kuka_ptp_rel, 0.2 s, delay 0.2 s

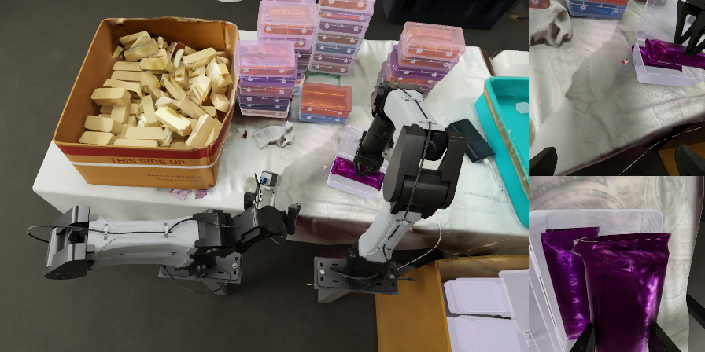R joints -4 103 76 -76 -4 103, 271 -211 81, -21 8 -98, -93 30 22, 41. L joints -76 38 14 -14 -35 -45, 148 3 101, 71 -49 -51, -38 -87 30, 92. Camera -164 32 839, 46 2 -89, 7 -100 1

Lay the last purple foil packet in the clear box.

R: PTP_REL {A1 0.14, A2 0.52, A3 -1.28, A4 1.90, A5 0.04, A6 0.15}
R: GRIP(30.9)
L: GRIP(91.8)
